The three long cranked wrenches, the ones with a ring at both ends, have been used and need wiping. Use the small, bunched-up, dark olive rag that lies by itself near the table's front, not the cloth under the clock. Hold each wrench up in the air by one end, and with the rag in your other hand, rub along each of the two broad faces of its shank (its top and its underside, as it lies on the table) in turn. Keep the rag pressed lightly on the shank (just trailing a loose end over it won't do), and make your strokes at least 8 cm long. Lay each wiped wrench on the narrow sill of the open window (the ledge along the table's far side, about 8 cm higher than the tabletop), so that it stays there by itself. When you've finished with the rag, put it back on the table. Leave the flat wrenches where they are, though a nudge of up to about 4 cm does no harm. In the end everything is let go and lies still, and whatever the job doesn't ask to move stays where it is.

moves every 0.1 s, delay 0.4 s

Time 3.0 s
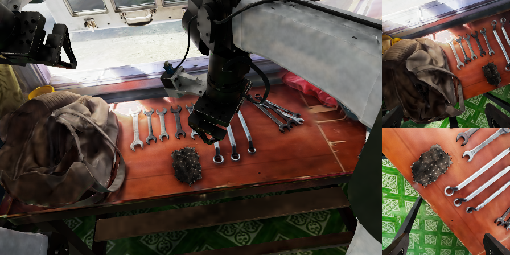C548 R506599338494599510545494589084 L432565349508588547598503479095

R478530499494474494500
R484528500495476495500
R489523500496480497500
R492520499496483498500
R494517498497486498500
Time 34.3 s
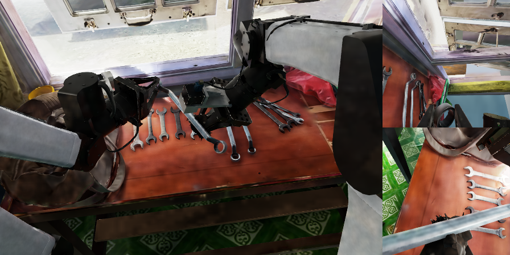C548 R499609348438578495468480592024 L474600374556515581520402505024

R477494533
R482495527 L502500499
R488497518
R499496495
R505493482
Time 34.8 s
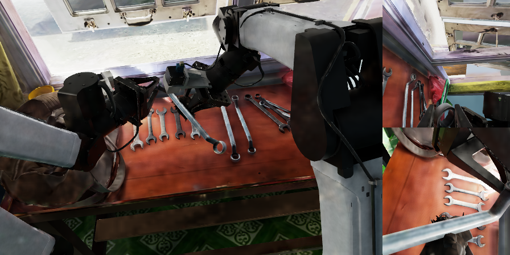C548 R491608362438578496467478592024 L474600374556515582520402504024

R512492470
R516481467504502501490
R516474476508502502490
R517475477509501503490
R517480474508501503490 L498500502
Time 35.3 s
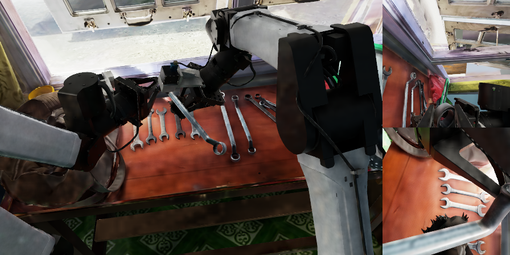C548 R489612362439578492467484593024 L475601374557515581520402504024

R515483474507500502490 L498500502
R515483475507499502490 L498500502
R516483476507499503490 L498500502
R513486480506499503490 L498500502
R510487489506499502490 L498500502
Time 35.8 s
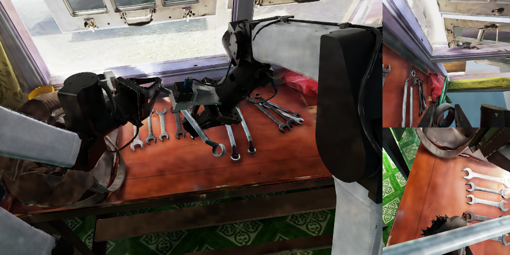C548 R497610347439579493469485594024 L475600373558515580519402504024

R507494508506499502490
R507500517505499502490
R507503522504499502490
R505502521504500502490 L501498500
R512488519502503500490 L502498499
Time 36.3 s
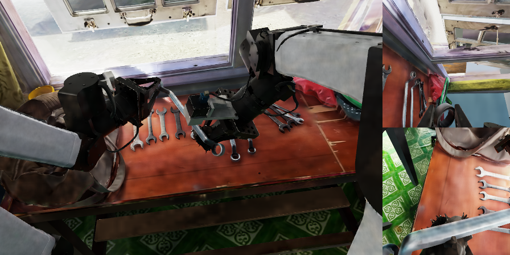C548 R503609338439579494469482593024 L475601373557515581520402504024

R520474517500506499490 L502498499
R518474515500506499490 L502498499
R512485508499504498490 L502498499
R505498500498501498490 L501498499
L501498500
